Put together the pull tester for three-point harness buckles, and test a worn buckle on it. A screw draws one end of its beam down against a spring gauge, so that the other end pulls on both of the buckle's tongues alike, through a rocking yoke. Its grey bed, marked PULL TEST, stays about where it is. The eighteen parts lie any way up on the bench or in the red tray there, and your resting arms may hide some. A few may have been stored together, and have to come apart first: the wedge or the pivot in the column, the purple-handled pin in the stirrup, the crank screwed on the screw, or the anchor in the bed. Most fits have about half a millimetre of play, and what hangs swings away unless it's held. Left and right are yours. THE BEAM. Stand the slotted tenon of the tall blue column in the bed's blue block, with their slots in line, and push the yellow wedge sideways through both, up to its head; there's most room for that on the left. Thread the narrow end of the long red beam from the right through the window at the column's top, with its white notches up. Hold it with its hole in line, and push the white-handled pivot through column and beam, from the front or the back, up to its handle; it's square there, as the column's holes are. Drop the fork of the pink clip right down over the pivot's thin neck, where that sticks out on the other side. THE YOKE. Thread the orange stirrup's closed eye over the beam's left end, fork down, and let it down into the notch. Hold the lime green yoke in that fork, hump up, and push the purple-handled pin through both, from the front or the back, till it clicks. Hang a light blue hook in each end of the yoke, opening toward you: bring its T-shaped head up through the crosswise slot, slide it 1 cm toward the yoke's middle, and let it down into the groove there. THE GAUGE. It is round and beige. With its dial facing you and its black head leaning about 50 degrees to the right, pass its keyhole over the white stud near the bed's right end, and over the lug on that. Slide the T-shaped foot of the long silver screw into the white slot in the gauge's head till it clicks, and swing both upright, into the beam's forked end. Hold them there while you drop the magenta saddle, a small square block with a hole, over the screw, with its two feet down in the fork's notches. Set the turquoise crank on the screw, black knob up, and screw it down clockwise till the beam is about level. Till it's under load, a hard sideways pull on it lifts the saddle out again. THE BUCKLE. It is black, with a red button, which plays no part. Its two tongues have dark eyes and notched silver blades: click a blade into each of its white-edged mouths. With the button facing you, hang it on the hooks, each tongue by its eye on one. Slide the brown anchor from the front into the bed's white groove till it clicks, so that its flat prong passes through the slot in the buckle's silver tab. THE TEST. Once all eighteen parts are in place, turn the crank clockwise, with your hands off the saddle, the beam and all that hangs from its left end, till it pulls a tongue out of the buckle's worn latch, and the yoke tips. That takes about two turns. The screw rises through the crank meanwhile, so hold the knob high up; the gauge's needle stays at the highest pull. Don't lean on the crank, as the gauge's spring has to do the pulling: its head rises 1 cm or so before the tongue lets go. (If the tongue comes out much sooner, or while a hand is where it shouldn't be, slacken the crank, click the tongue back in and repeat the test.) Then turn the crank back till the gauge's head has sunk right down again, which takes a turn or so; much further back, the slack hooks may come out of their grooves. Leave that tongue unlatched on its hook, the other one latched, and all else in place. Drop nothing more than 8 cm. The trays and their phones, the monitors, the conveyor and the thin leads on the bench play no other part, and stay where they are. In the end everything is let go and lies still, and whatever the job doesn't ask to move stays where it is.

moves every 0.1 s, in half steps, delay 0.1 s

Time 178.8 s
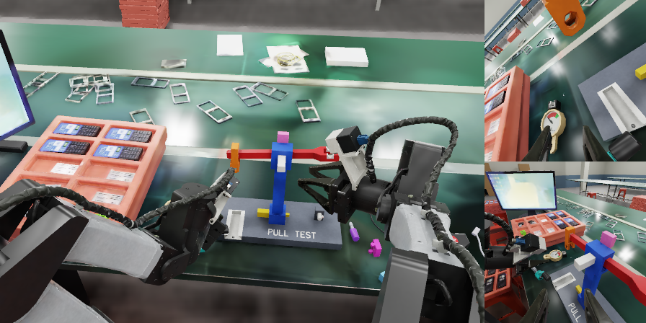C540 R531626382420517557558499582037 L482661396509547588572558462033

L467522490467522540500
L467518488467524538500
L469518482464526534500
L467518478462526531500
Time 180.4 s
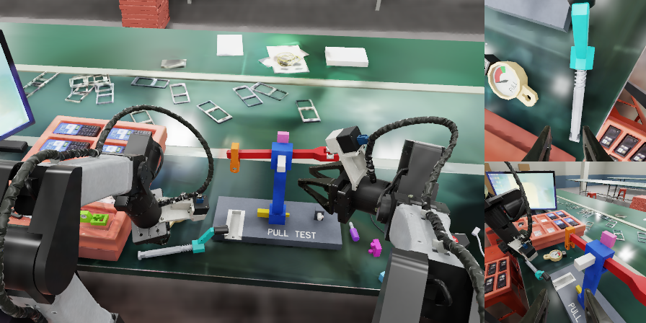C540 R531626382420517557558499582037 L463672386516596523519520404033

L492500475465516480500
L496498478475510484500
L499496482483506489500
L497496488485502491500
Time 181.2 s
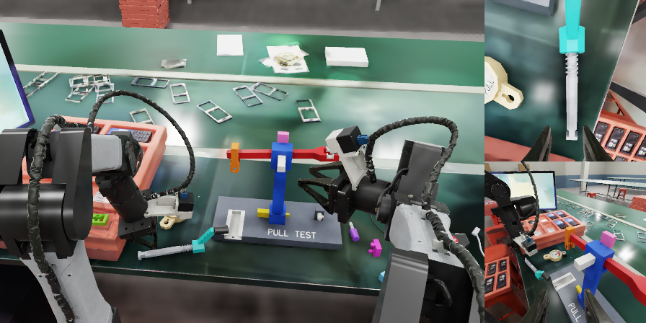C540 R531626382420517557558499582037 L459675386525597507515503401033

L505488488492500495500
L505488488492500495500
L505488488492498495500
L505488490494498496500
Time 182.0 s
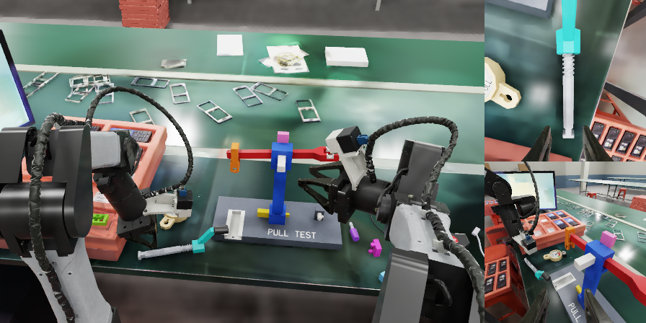C540 R531626382420517557558499582037 L459674385527596504515500401033

hold
hold
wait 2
L505514510506500500500
L509528521510498501500
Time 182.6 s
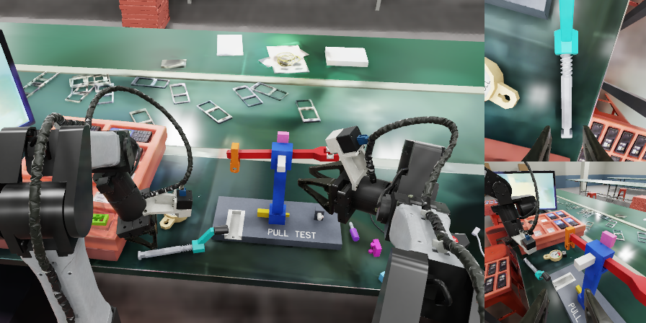C540 R531626382420517557558499582037 L459674385527596504515499401033

L509528519510498501500
L512538503502498500500
L515536491496500500500
L515534485494502500500
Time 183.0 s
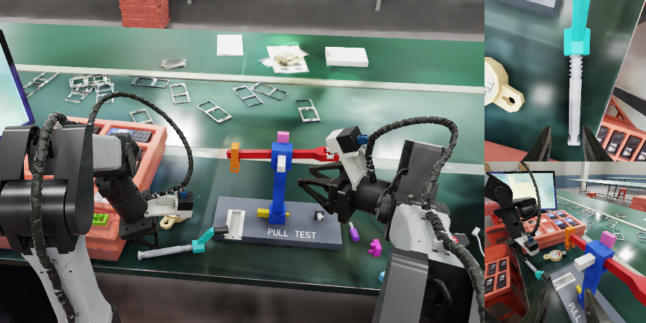C540 R531626382420517557558499582037 L460678386527596506516502401033

L513532491498502500500
L510528499
L510526505504498500500
L510522505
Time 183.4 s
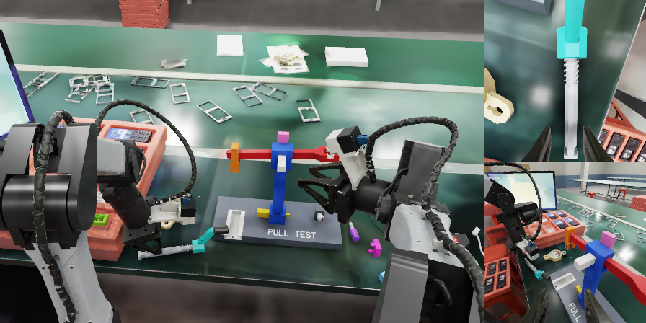C540 R531626382420517557558499582037 L461681386527596506516502401033

L510522497500500500500
L509522493
L509526487496502500500
L509522487
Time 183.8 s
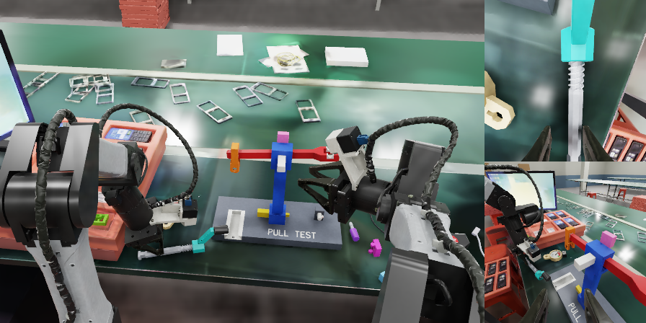C540 R531626382420517557558499582037 L461682386527596506516502401033

L509518489
L509512493
L507512492
L507510492
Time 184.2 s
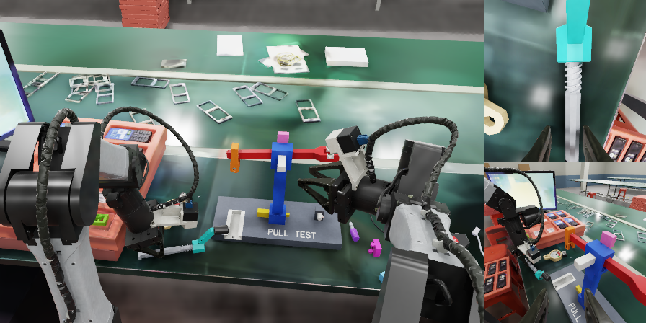C540 R531626382420517557558499582037 L461683386527596506516501401033

L507510492
L507510492
L502506494
L500504498
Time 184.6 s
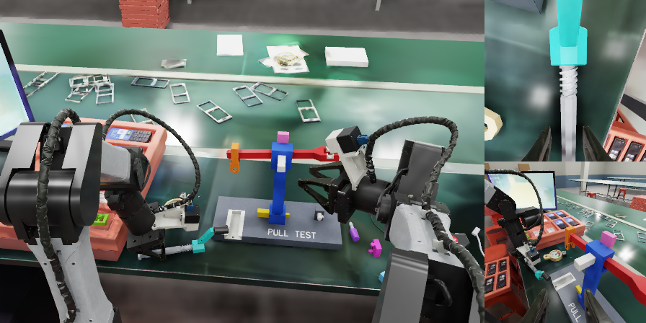C540 R531626382420517557558499582037 L462684385527596505515500401033

hold
hold
hold
hold
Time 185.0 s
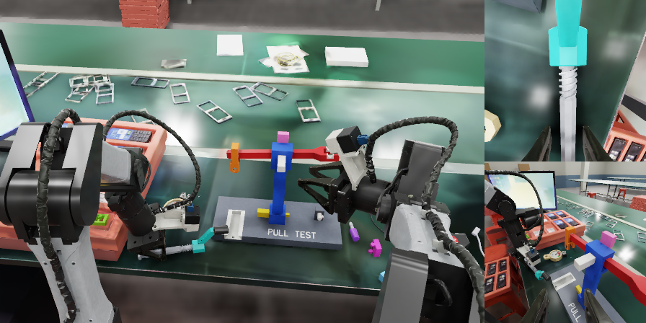C540 R531626382420517557558499582037 L462684385527596505515501401033

L500500500498500502466
L500500500498500502466
L500500500498500500486
L498500500500500502488
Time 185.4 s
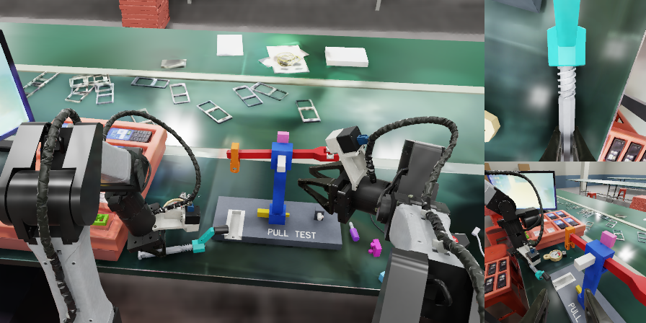C540 R531626382420517557558499582037 L462684385528596505516500401013

L500500500500500502488
L500500500500500502488
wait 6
L496498502
hold
hold
hold
hold
hold
R490490523490510497500 L498492500
R481480549480520495500 L498484500
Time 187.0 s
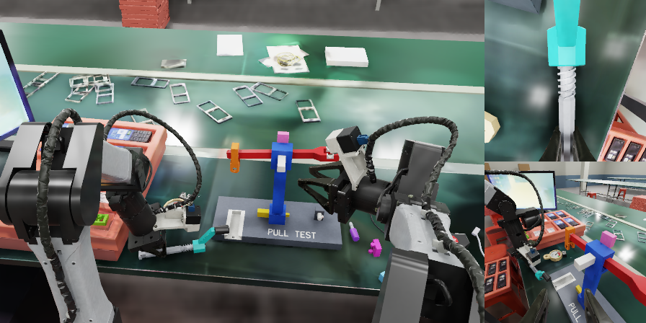C540 R531627383420518558559500581037 L462684385527596504516500401013

R460464557476520496500 L496472494496500500490
R448452557476518500500 L497460486494500498490
R447458548474516504500 L499452484494500496490
R445462542472516506500 L501450492500500496490
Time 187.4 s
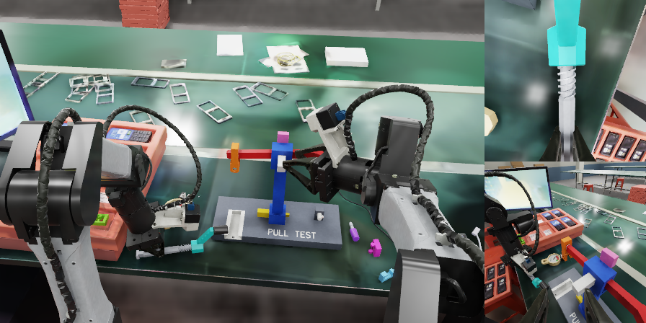C540 R522620390423525559562506578037 L462682383525597500516495401013

R441462540471516508500 L500448506506500494490
R435458538473516508500 L499450516512500495490
R456468527480516507500 L501458516512500495490
R458466529480518507500 L506464504511494489490
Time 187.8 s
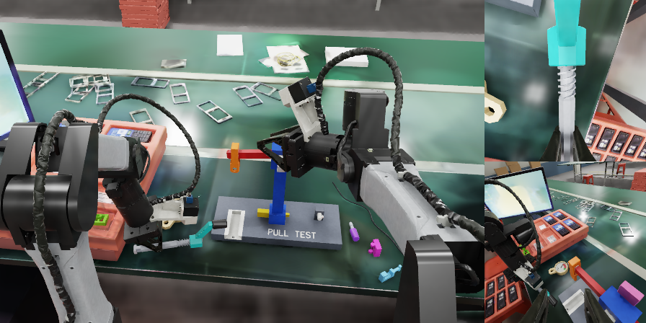C540 R511614395424530558564518574037 L461677384525597501516497401013

R454462533479520509500 L511466493509488485490
R437450538479518511500 L513464487509484479490
R454458529483516509500 L517472485507486478490
R460458529485518509500 L519476483506484476490
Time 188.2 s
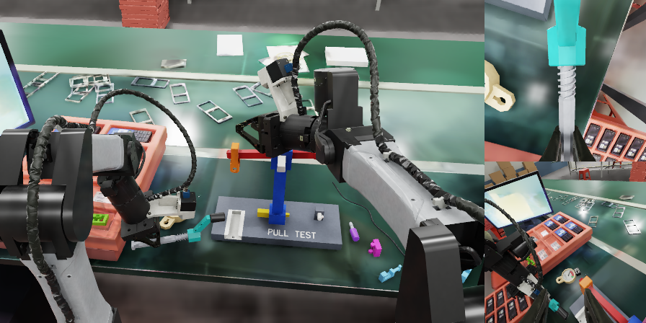C540 R502609399426532559567526570037 L461674383527596505521499402013

R456456531485520509500 L523478484506482474490
R438446534487518509500 L523474482506480472490
R452454527491516507500 L521474489508484474490
R454456527491516509500 L523468490510480471490
